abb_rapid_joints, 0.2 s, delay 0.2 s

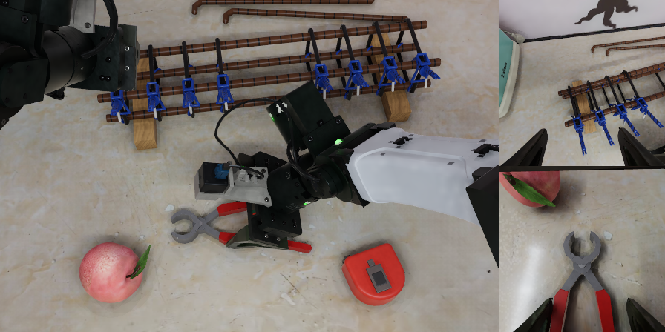R joints 35 115 64 -14 -37 -52, 293 22 17, -5 68 -73, 100 9 1, 76. L joints -20 93 77 -30 -7 -7, 430 171 201, 69 -11 -71, -16 -99 0, 74. Camera 4 -2 710, 47 0 -88, -1 -100 -1
T_ROB_R: MoveAbsJ [34.9,115.4,64.5,-13.7,-36.6,-51.8], vmax, fine, tool0;
T_ROB_R: g_MoveTo 76.0;
T_ROB_L: MoveAbsJ [-20.3,93.0,76.7,-30.2,-7.2,-7.1], vmax, fine, tool0;
T_ROB_L: g_MoveTo 74.1;

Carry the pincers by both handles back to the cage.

T_ROB_R: MoveAbsJ [35.3,115.8,63.0,-12.4,-35.9,-50.8], vmax, fine, tool0;
T_ROB_R: g_MoveTo 75.6;
T_ROB_L: g_MoveTo 74.4;
